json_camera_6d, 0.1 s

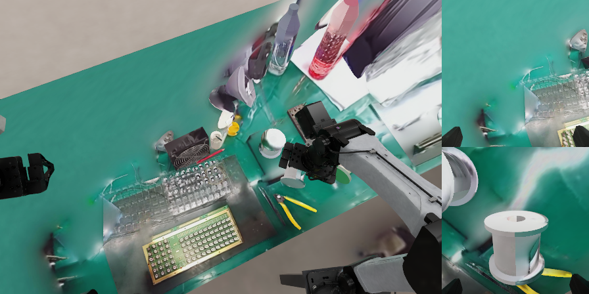R 218 60 761, -5 32 95, 94 33 -6, 93. L -372 47 525, -6 -7 100, 99 -13 5, 94. Camera 817, 0 -42 -91
{"right": {"position": [0.218, 0.060, 0.761], "rotation": [0.327, -0.889, 0.321, 0.943, 0.327, -0.058], "gripper": 0.093}, "left": {"position": [-0.372, 0.047, 0.525], "rotation": [-0.123, -0.990, -0.074, 0.991, -0.127, 0.051], "gripper": 0.094}}

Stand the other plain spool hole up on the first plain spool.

{"right": {"position": [0.217, 0.049, 0.758], "rotation": [0.328, -0.876, 0.355, 0.939, 0.344, -0.020], "gripper": 0.094}, "left": {"position": [-0.372, 0.047, 0.525], "rotation": [-0.123, -0.990, -0.074, 0.991, -0.127, 0.051], "gripper": 0.095}}
